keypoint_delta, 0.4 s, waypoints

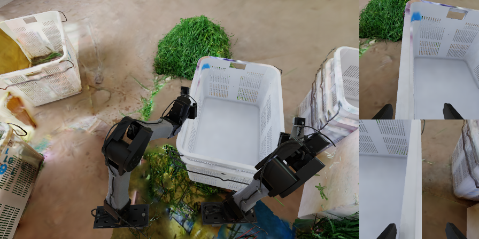R 479 782 424, 23 56 80, 97 -8 -22, 57. L 40 758 585, 33 45 83, 94 -17 -28, 57. Camera 1230, -1 84 55, 100 1 0

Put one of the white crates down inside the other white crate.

R490479486462510502529512485 L494466490536475495473489518
